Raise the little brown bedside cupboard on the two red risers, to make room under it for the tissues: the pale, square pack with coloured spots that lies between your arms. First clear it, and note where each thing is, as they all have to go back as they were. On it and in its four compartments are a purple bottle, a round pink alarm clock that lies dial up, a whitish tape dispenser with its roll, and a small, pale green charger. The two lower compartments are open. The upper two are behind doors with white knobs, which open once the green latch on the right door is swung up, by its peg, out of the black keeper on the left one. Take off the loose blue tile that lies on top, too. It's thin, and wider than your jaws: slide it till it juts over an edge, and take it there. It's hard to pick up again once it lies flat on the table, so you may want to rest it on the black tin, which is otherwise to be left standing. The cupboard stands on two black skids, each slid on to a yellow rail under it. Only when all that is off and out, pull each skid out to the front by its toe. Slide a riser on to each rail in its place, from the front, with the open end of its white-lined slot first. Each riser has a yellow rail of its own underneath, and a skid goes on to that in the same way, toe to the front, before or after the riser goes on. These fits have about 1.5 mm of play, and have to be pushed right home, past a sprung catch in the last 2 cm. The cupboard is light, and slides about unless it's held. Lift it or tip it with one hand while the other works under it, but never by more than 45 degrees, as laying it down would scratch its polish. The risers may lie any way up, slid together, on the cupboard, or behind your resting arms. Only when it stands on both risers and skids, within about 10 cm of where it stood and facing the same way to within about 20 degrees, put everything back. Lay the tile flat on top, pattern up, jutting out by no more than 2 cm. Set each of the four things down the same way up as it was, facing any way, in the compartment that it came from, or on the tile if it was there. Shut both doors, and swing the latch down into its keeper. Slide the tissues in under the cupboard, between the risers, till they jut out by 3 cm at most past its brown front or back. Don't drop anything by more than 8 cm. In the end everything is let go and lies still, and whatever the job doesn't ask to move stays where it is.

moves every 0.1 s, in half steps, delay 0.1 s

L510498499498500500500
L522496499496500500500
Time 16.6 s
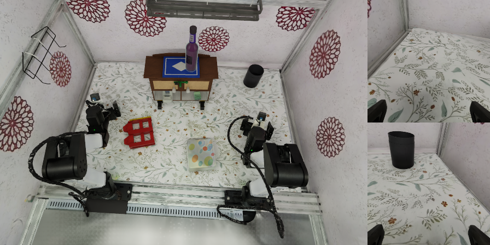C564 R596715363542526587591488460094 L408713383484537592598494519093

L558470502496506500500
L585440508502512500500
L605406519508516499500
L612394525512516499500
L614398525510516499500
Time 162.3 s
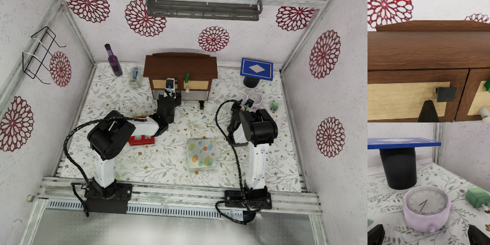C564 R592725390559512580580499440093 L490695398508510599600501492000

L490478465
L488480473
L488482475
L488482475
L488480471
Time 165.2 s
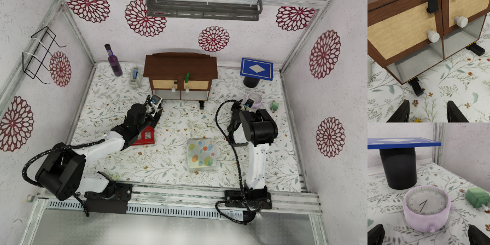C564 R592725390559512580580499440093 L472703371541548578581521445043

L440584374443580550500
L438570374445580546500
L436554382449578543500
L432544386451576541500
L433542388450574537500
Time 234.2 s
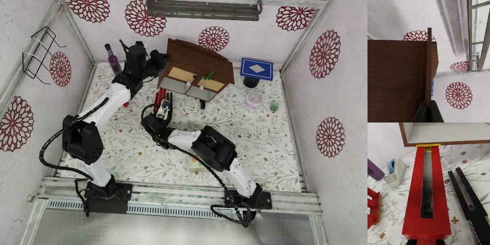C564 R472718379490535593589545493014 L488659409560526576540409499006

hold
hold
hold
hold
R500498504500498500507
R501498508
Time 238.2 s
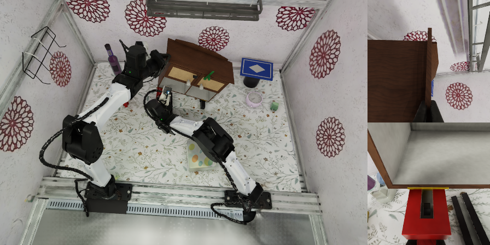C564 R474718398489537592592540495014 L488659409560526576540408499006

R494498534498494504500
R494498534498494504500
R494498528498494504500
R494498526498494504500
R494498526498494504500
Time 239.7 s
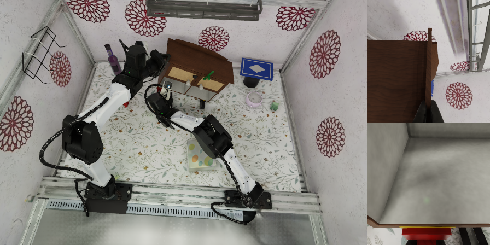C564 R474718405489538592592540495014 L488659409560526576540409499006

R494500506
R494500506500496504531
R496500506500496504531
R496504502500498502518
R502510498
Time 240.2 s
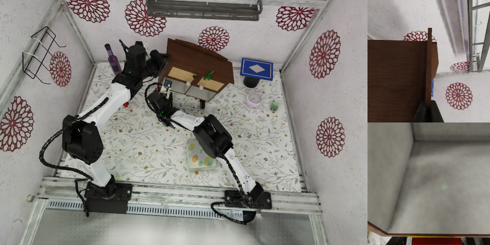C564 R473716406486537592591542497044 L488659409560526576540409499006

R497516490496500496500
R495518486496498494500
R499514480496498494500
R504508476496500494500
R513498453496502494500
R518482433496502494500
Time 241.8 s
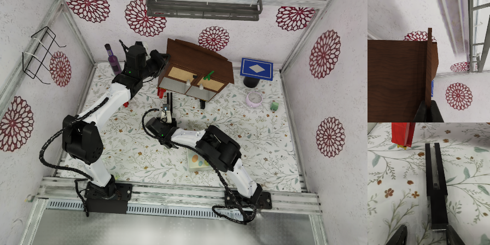C564 R483730373499556583600504499044 L488660409560526576540408500006

R521486491501504490500
R520482493502504494500
R516482493502504494500
R516482493502504494500
R514482493
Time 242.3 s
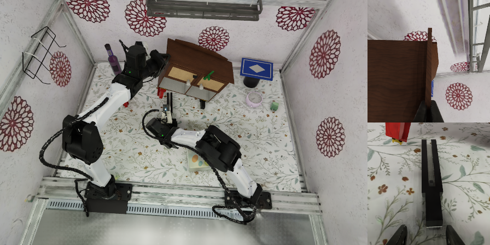C564 R484731373501557582600501498044 L488660409560526576540408500006

R508480495
R504484496
R500492496
R500502496
R500506498
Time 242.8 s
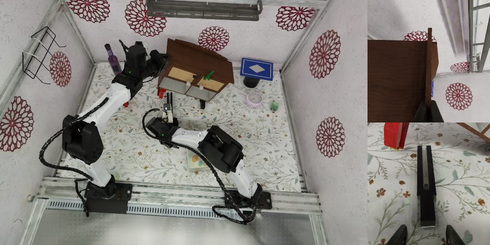C564 R486727372503556583600499497044 L488660409560526576540408500006

R500506500
R498504500
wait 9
R495510510502490502500
R489516521502482504500
R494530536502482502500
R497538548500488500500
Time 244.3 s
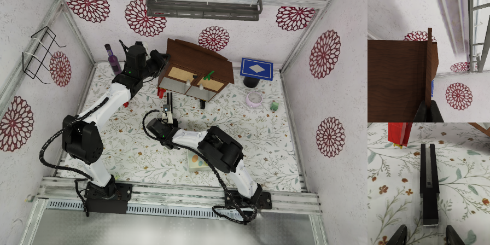C564 R485729372500555583600500501044 L488660409560526576540408500006

R503540550
R505542542498498498500
R496524528
R489506521
R493504514
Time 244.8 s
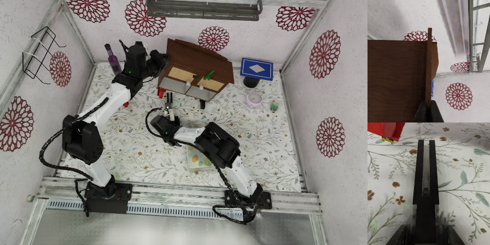C564 R487734378499556583600499502044 L488660409560526576540408500006

R495506512
R495506512500496500466
R497508512500496500466
R497506510500498500482
R499506508498498500491
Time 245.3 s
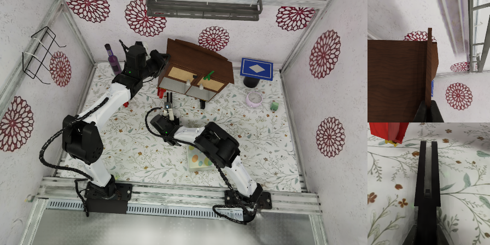C564 R486734379498555583600499503020 L488660409560526576540408500006

R500506504498500500491
R502506500498500500491
R504498496498500498490
R506488496498500496490
R504476496
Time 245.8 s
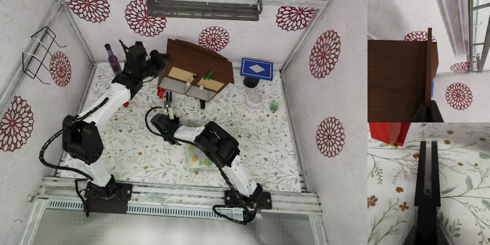C564 R485734380497556583600500504020 L488660409560526576540408500006

R504462498498500498490
R504464498
R504466496
R504466496
R504466496
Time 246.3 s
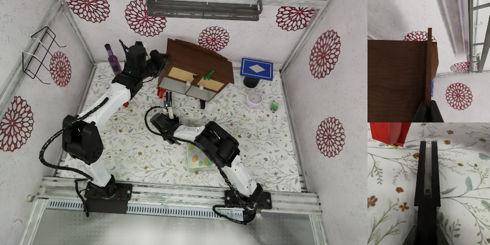C564 R485734380498556583600498504020 L488660409560526576540408500006

R504466496
R504466496
R502468498
R500474502
R498480504506502504490
R498488504504502504490
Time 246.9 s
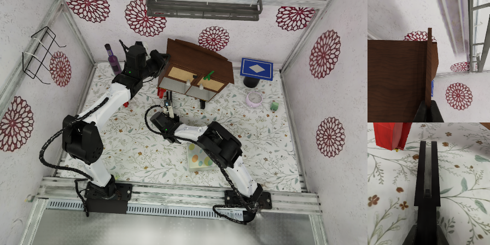C564 R486731379498558582600498504020 L488660409560526576540408500006

R498492504
R498494504
R498494504
R498494504
R498494502
R498496502
hold
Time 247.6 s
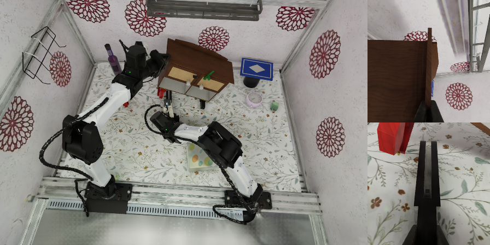C564 R486730380497557582600498504020 L488660409560526576540408500006

hold
hold
hold
hold
R503494480501502508490
R505486460499504516490
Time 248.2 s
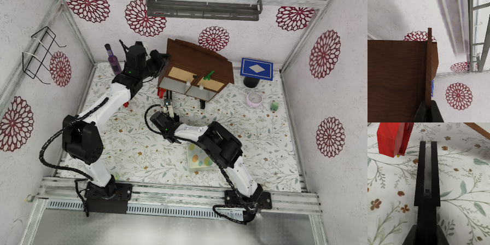C564 R486730380498556583600499504020 L488660409560526576540408500006

R512480433497504520490
R508478415498504524490
R503484426497502520490
R485492427496502524490
R473498430494504530490
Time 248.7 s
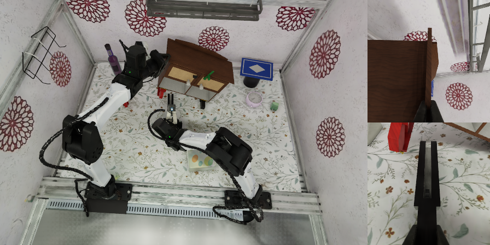C564 R488724369493556583599510502020 L488660409560526576540408500006

R478508443493502522490
R459514459491500523490
R446516477491500523490
R449518485493500518490
R444528496493498514490
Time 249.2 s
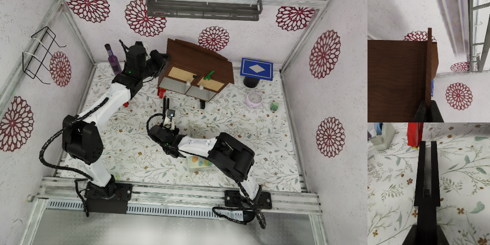C564 R481720361484554583596529499020 L488660409560526576540408500006

R450546499492496507490
R446546504492492503490
R446540500494490502490
R448532497494488504490
R449526493494486504490
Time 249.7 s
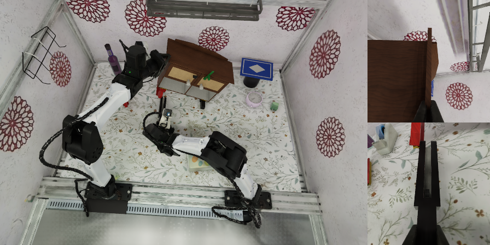C564 R476723364485554583594534495020 L488659409560526576540409499006

R456522497494486504490
R460520501494488504490
R464520504494488504490
R468520506494488504490
R472518506496488504490
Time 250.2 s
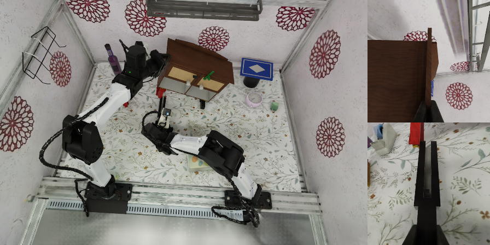C564 R475724365486554583593535493020 L488659409560526576540409499006

R472518502496488502490
R472518500496488502490
R472518500496488502490
R472518500496488502490
R472518500496488502490
R472518498498490500490
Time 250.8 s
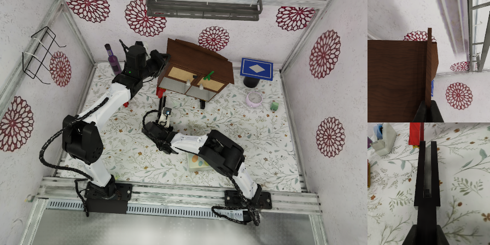C564 R475724366485555582593536493020 L488659409560526576540409499006

R474516498498490500490
R478512495498490500490
R482506493498492502490
R496504494
R514514495498504494490
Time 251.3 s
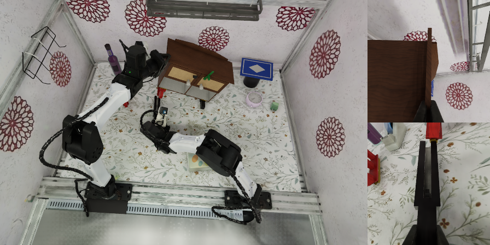C564 R469724366478554581592539499020 L488659409560526576540409499006

R522518499497506492490
R522518499497506492490
R522516499497506492490
R520516499497506492490
R518514499500506494490
R514510501
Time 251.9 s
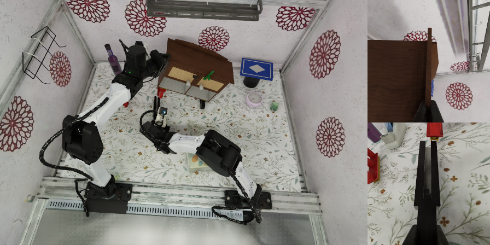C564 R469725366479555581593538499020 L488659409560526576540409499006

R510508501
R504504500
hold
hold
hold
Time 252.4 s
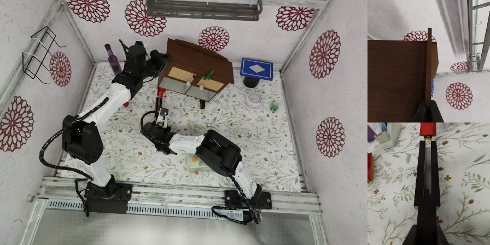C564 R471726365481555581593536497020 L488659409560526576540409499006

hold
R498500502
R496502504
R495502508500502500490
R493502512
R491496517
R487488519502502506490
R485482519504502506490
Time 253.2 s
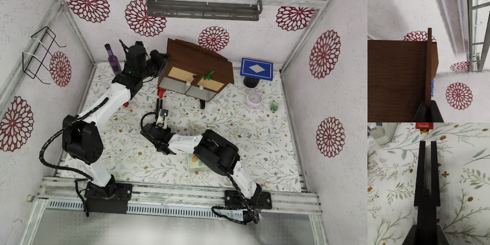C564 R471729366483556581594534496020 L488659409560526576540409499006

R487482519504502506490
R491482517502502506490
R493480514502502506490
R493480514502502506490
R491480515502502506490
R491480513502502506490
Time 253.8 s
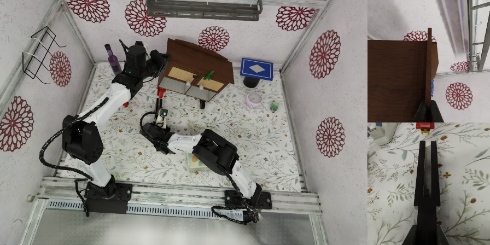C564 R470729366483556581594535496020 L488659409560526576540409499006

R493482511
R498494504
hold
hold
hold
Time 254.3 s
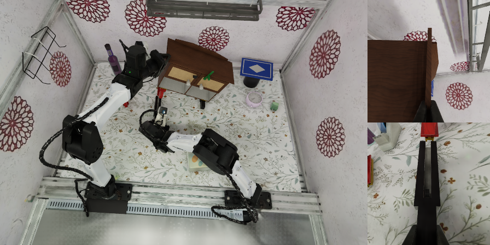C564 R469727368482555582593537495020 L488659409560526576540409499006

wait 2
R500498502
R500498504
R500496504
R500498506500502500490
R500498506
R500498506
R502498504
R502500504
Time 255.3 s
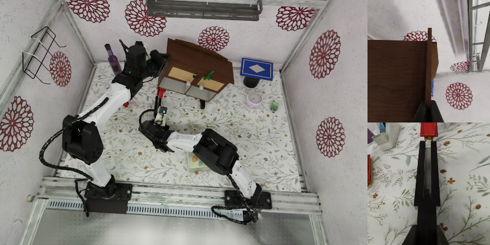C564 R469727368483555581593536495020 L488659409560526576540409499006

R502498504
R502498504
R502498504
R502498504
R502500504
hold
R502498504
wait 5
R500500496
R501498490500498500490
R501498490
R501500486
R503498482498498498490
R505498482
R507496480
R507496480
R507496480
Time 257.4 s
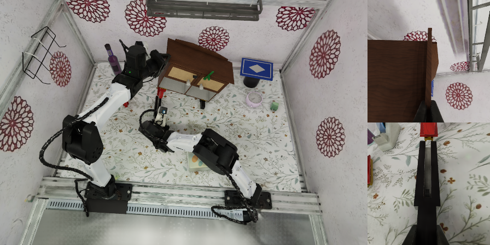C564 R470727368483555581593537495020 L488659409560526576540409499006

R503494482
R501492482
R501492482
R501492482
R501490482
R497488484
R493484488
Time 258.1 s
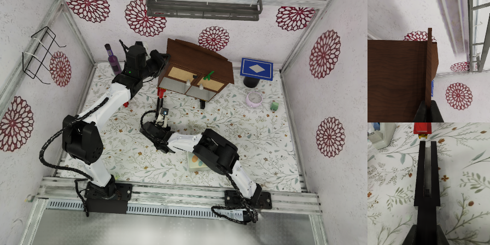C564 R471729367484556581593535494020 L488659409560526576540408499006

R493490492
R493498492
R496504494
R496506494
R496504496
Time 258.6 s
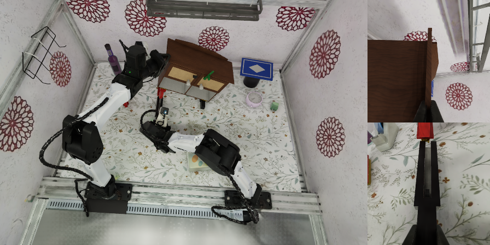C564 R471726367484556581593536494020 L488659409560526576540408500006

R496504498
R498504498
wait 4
R496500502
R494498504
R493496509502502502490
R491496513
R489494519
